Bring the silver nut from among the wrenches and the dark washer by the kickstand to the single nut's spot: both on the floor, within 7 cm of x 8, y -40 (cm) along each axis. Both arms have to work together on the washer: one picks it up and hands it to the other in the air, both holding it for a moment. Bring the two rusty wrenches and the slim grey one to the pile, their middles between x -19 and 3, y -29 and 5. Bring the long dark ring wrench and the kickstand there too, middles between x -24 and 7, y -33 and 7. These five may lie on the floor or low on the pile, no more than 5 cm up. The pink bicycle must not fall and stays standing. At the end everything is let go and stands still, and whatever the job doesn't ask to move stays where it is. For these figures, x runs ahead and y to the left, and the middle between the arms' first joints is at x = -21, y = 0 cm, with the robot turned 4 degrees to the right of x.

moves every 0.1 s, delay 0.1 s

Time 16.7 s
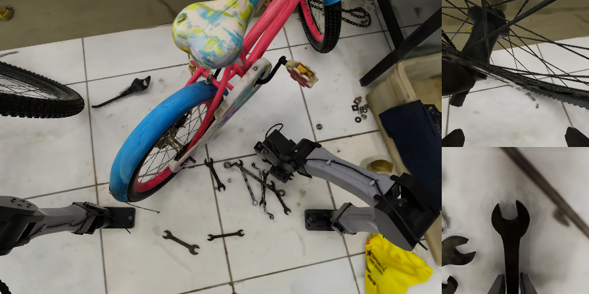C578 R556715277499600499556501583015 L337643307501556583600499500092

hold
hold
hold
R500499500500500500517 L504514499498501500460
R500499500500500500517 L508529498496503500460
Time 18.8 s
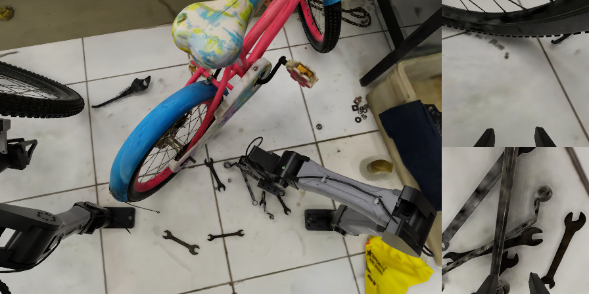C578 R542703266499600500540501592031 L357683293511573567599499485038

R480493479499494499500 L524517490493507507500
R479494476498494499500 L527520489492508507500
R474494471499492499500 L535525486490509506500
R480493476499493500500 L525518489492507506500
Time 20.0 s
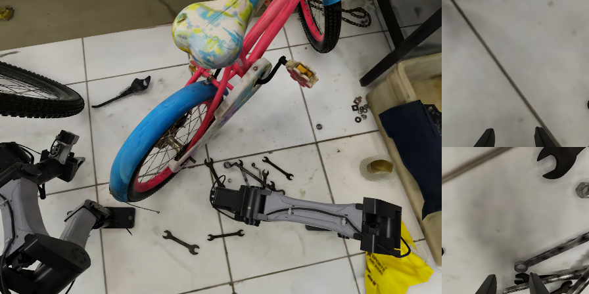C578 R523704246500600499516500599031 L386700284515589544590506457038

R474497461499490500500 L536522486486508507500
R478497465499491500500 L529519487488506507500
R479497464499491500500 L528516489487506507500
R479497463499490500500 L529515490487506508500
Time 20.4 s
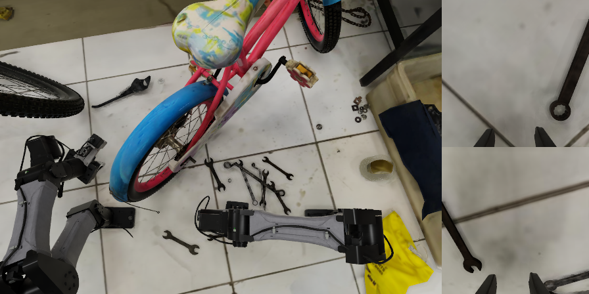C578 R514705235500600500505500600031 L399706282516594531582505442038

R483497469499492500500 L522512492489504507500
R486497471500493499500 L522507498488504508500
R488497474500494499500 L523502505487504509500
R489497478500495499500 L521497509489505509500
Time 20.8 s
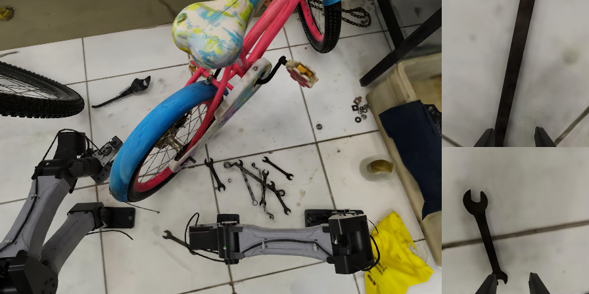C578 R507706225499600500495500600031 L411709280513598517572502431037

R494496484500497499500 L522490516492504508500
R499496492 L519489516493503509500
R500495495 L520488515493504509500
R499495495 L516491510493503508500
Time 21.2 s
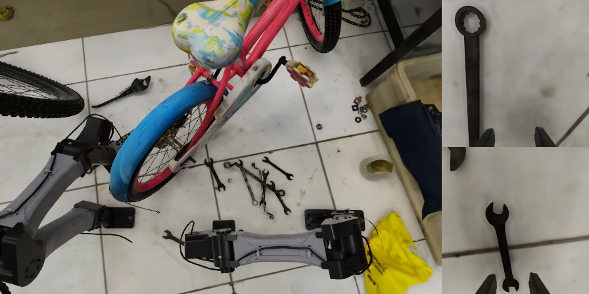C578 R506706223499600500493500600031 L421707288509599509565501424037

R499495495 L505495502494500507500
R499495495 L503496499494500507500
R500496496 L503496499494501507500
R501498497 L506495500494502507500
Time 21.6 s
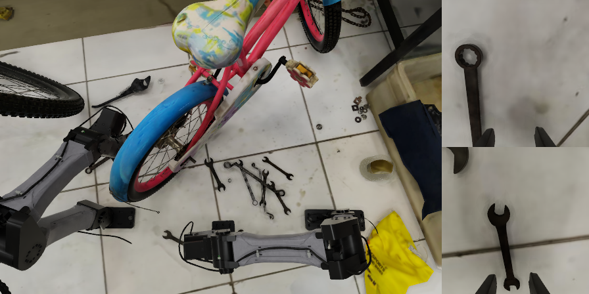C578 R505705222499600500493500600031 L425706290506600506564500423037

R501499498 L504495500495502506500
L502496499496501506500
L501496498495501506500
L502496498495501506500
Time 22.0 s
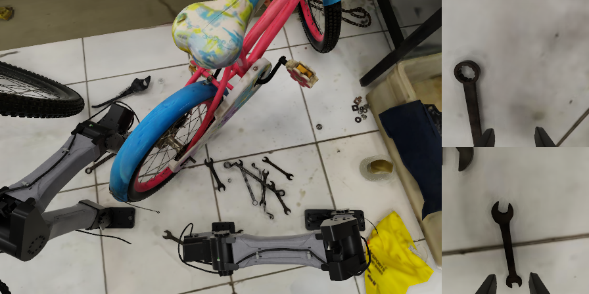C578 R506705222500600500493500600031 L428706292504600503561500421037

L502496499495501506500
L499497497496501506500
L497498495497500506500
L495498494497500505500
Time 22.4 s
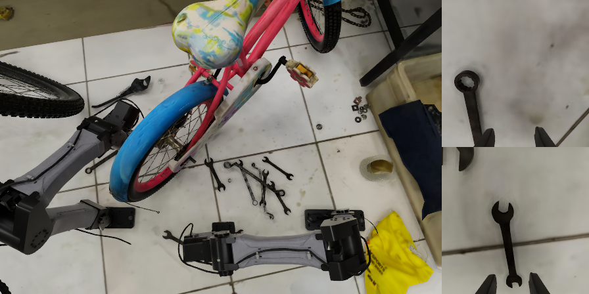C578 R506705222500600500493500600031 L430705293503600502560500420037

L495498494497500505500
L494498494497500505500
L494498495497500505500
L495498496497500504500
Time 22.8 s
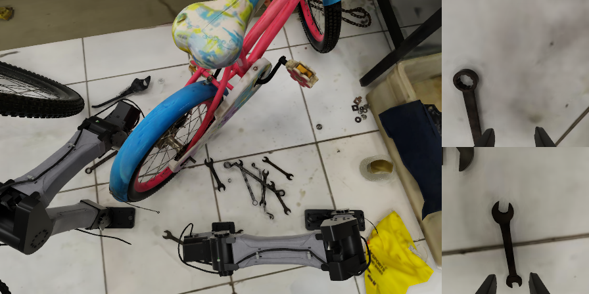C578 R506705222500600500493500600031 L430705292501600501560500420037

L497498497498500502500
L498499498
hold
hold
